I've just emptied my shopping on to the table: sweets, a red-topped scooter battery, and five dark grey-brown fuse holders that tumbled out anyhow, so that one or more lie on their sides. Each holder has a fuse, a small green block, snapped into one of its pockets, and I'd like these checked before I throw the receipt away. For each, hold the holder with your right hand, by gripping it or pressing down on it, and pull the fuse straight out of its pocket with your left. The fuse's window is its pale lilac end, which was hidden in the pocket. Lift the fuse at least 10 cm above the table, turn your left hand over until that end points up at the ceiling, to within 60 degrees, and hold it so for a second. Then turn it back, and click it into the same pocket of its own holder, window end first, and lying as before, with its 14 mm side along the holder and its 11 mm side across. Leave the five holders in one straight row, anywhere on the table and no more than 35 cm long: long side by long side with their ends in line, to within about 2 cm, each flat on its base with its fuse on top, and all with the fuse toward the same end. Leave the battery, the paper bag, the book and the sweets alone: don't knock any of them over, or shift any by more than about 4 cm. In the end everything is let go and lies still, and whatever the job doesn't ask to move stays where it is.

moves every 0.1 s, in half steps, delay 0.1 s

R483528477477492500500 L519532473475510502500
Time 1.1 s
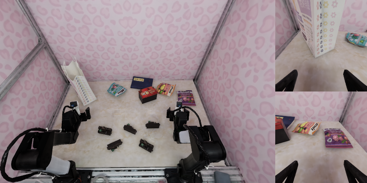C549 R560693379515530594598486489094 L397693381492537593600498509094

R468558456456484501500 L536562445450522503500
R436542420439468500500 L568542403431540509500
R408520394429456502500 L597508373421558510500
R386478385428450503500 L615460366423570513500
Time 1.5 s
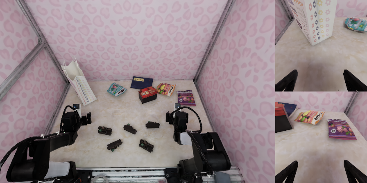C549 R552694370502551586599486506094 L407695370505560580600503492094

R380458385426448502500 L618440360423574516500
R382460378422450497500 L617444353421576519500
R389466368421450493500 L611444350421574519500
R395466368424452488500 L598446369433566517500
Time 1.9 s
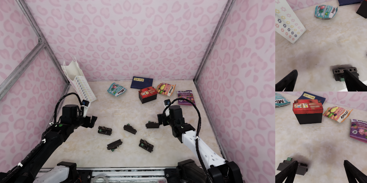C549 R533681360482569570593490534094 L425681358523577559591504459094

R399456373427454485500 L587446388443560516500
R405456394437460483500 L562462429463540511500
R415458410447466482500 L542468462480524505500
R443470441466476488500 L517482478489512503500
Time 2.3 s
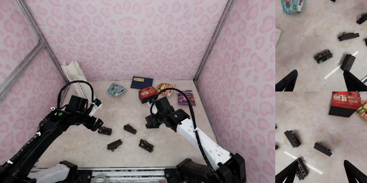C549 R512668348471586542580497561094 L438673348530588537578500438094

R462476467483484491500 L509488486493506501500
R488488479490494496500 L506490489
R497494486493498496500 L504490490
R500496489 L504488493
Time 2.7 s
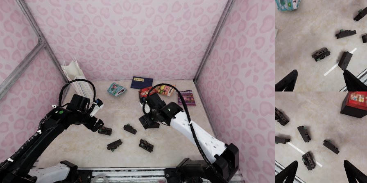C549 R508667346471588537577498564094 L438673347529589535578499437094

R500496492 L504488496
R499494493 L504488496
R499494493 L504494496
R500494494 L504498496
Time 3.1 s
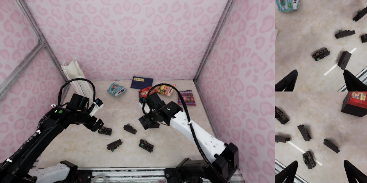C549 R508666345472589536577499564094 L439671346530589534577499436094

R501498496
hold
hold
hold
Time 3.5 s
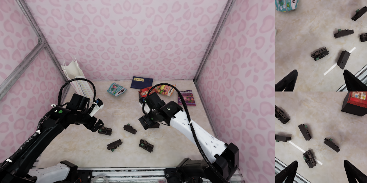C549 R509666345472589535577499564094 L439671346530589534577498436094

hold
R480504505503490503500 L522496523507522490493
R462508512507480504500 L543492545514542480493
R428534517507464502488 L561504594523564466479
R399558523506450500488 L567512638532578455482
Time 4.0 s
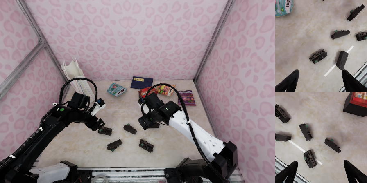C549 R503670345470590532571498571085 L444674353543586528563493423075

R379584522504440496483 L567524666540582447472
R374594522503436494489 L568526674548582443481
R384592521503442497487 L561522658552570444475
R394584520503450500492 L554518645553560446484
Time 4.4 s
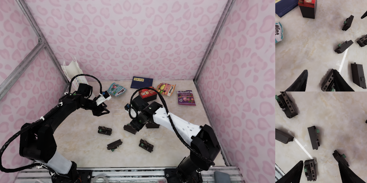C549 R488686346470593520550498586068 L451684377567572518536490407045

R429562516503466500494 L534512601537538461487
R459546509500480500500 L516512565522520473495
R480520505501490501500 L507498527512510483500
R487504504504494504500 L503488511507506487500
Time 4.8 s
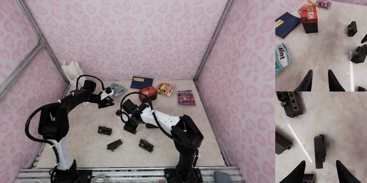C549 R481696347471595514540498592063 L455688390578560516522497403033

R489498503503494506500 L501488504504504490500
R491498503503494506500 L500492503502502493500
R494500503501494504500 L499496501500502494500
R494500503501494504500 L497498503
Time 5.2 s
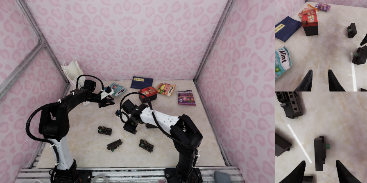C549 R480696348470594515539498592062 L456687390580558516521499402033

L497498503
hold
hold
R503504497
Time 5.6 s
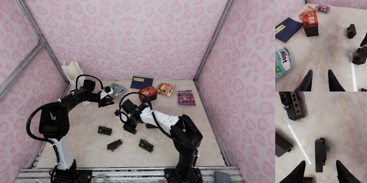C549 R479695348468593515537498593062 L456687391581557516520498402033

R503504497
R504504496
R506504497
R504504496
hold
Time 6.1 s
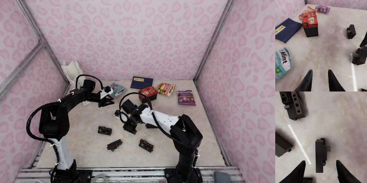C549 R479696347468594515537498593062 L456686391581557516520498402033

hold
hold
hold
R493508507504500504500
R486518514507500507500
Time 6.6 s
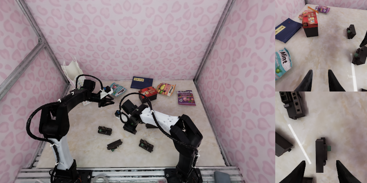C549 R479696347468594515537498593062 L456686391581557516520498402033

R490538513507500507500
R493552510504500507500
R503554503500500500500
R507546499497500497500
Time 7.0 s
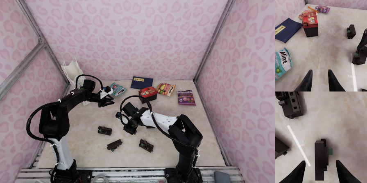C549 R480704347467593515537498593062 L456686391581557516520498402033

R504526504
R503514506
R500510506
R501510504
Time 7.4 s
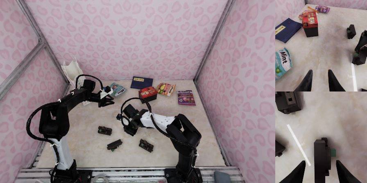C549 R480705347467593516537498593062 L456686391581557516520498402033

R500510503
R501510501
R501510501
R501506501
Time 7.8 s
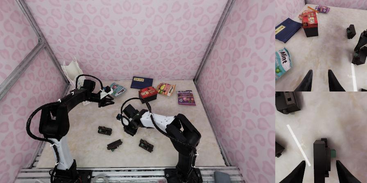C549 R480706347467593515537498593062 L456687391581557516520498402033

hold
hold
hold
hold
R500500500500500500460
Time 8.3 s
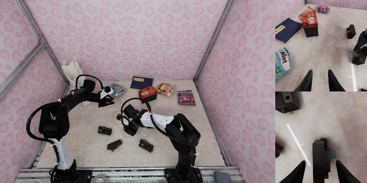C549 R480706347467593515537498593053 L456687391581557515520498402033

R500500500500500500460
R500500500500500500460
R500500500499500499471
R500500500499500499471
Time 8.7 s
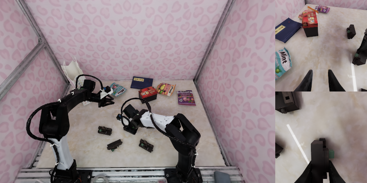C549 R480706347467593515537498593030 L456687391581557515520498402033

R500500500499500499471
hold
hold
hold
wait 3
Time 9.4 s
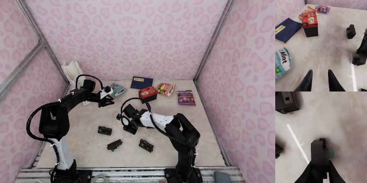C549 R480706347467593515537498593030 L456687391581557515520498402033

R513478493497500494490
R523454486496498487490
R510420513513492493490
R488388545533486502490
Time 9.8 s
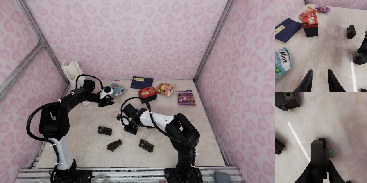C549 R481704346472595512535499594030 L456687391581557515520498402033

R470386601571472504490
R462390642602460502490
R465408668620458492490
R466418681628462485490
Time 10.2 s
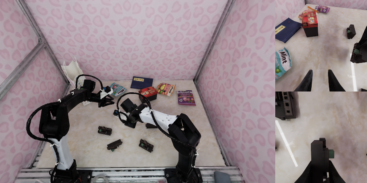C549 R477695359468588536517468593030 L456687391581557515520498402033

R475448661613476482490
R478476641596486482490
R486512597567494488490
R491530565544500496490
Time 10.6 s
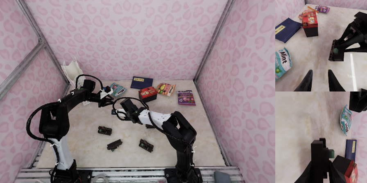C549 R475702376470571564496433574030 L456687391581557515520498402033

R495520535527504505490
R498510521515506507490
R497484517515506510490
R498480516514506509490
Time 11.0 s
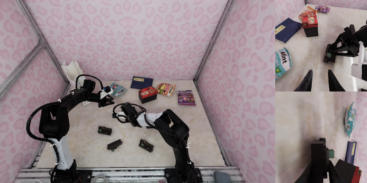C549 R475708377471570565495431572030 L456687391581557515520498402033

R500480514513506507490
R500480514513506507490
R500480514513506507490
R501480513513506507490
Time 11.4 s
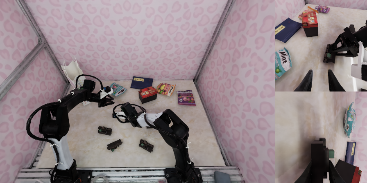C549 R475708377470569566496430571030 L456687391581557515520498402033

R501478513511506506490
R498478513508504506490
R496480510506504506490
R496482507504502504490
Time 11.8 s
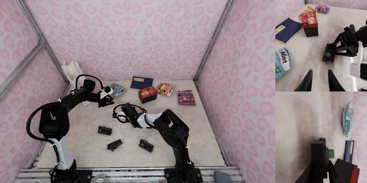C549 R475707378471567569497428569030 L456687391581557515520498402033

R497486506
R497488503
R497488503
R496490501
R497490503
R496490501
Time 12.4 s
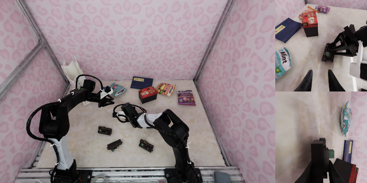C549 R475707379471566569498427568030 L456687391581557516520498402033

R497490500
R496490501
R499490501
R499490501
R499492501
R499492501
R499494501
hold
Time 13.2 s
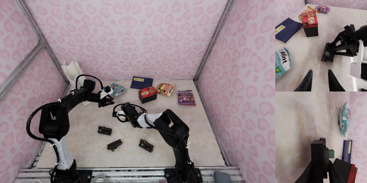C549 R475706379471565570499427568030 L456687391581557516520498402033

hold
R500504497
R500504497
R500506500501500501490
R499510501
R499516501
R499522501
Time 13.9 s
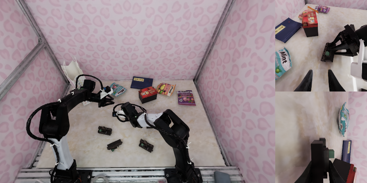C549 R474705379470564570500426567030 L456687391581557516520498402033

R500528497
R503534494499500499490
R504538493497500497514
R507540490496500496512
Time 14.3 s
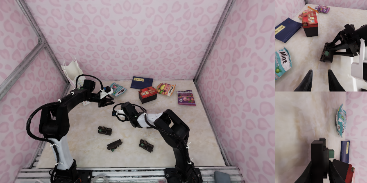C549 R474704380469563571501425566030 L456687391581557516520498402033

R509540489494500494512
R510540485494500494500
R522538468489500491500
R532536452486502488500
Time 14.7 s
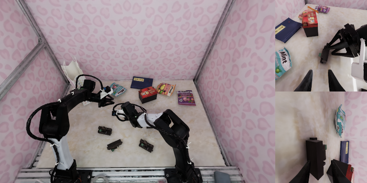C549 R474705379469563571501425567042 L456687391581557516520498402033

R529512435478496491500
R521486427473490495500
R504482427447476512508
R494498422420464527508
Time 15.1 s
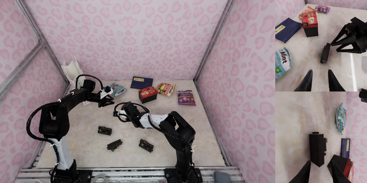C549 R477697374466567566501430571045 L456687391581557516520498402033

R494508442395458549516
R505508456380460566512
R510520470383466572516
R505546473390470570510
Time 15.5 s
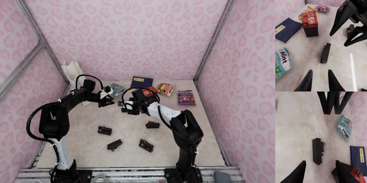C549 R480686379437570533507462592065 L456687391581557516520498402033

R502580467416478548508
R503588472442486529500
R495566466463488514500
R491546467474488508500
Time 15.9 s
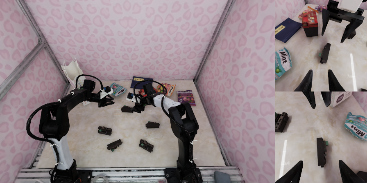C549 R484692382423563513508490599073 L456687391581557516520498402033

R491538470480490505500
R492540472482492504500
R493542473480492503500
R495542474480492503500
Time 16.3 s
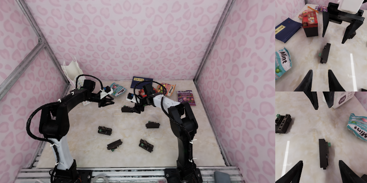C549 R483692381422562510507491599073 L456687391581557516520498402033

R498540477483494500500
R499528482489496500500
R499510487494498500500
R500504492
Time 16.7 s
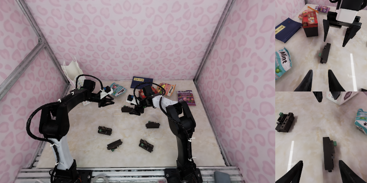C549 R483696380421561505504498600073 L456687391581557516520498402033

R502506493
R504506496
R504506496
R503504497
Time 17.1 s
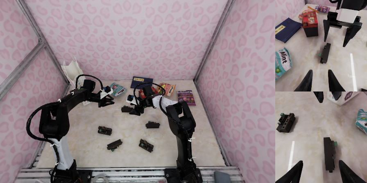C549 R483697379421561504504499600073 L456687391581557516520498402033

hold
hold
hold
R501516507500500483500
R501530513502500467500
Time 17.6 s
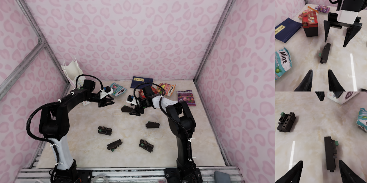C549 R483698379423563503504500600073 L456687391581557516520498402033

R481530535509498458490
R461528549518494455490
R458530549519494468493
R468538542519498482500
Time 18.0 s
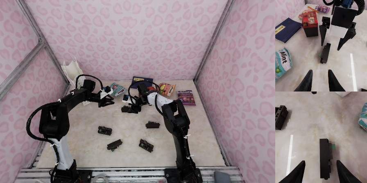C549 R476700384432573505500494600063 L456687391581557516520498402033

R493542521509500489500
R500534511504502493500
R501518513504502496500
R500510514506502497500
